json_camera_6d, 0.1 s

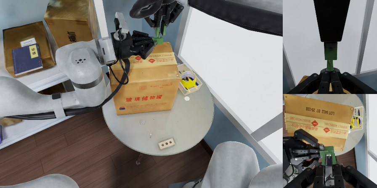R 62 -211 606, -1 54 84, 95 -26 17, 16. L 63 -191 642, 95 -25 18, 30 80 -52, 2. Camera 838, 1 -55 -84
{"right": {"position": [0.062, -0.211, 0.606], "rotation": [-0.311, -0.802, 0.510, 0.951, -0.258, 0.174], "gripper": 0.016}, "left": {"position": [0.063, -0.191, 0.642], "rotation": [0.013, -0.551, -0.834, 0.302, 0.798, -0.522], "gripper": 0.002}}

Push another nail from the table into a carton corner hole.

{"right": {"position": [0.062, -0.211, 0.605], "rotation": [-0.311, -0.802, 0.511, 0.950, -0.258, 0.173], "gripper": 0.016}, "left": {"position": [0.060, -0.191, 0.641], "rotation": [0.014, -0.551, -0.835, 0.313, 0.795, -0.519], "gripper": 0.000}}
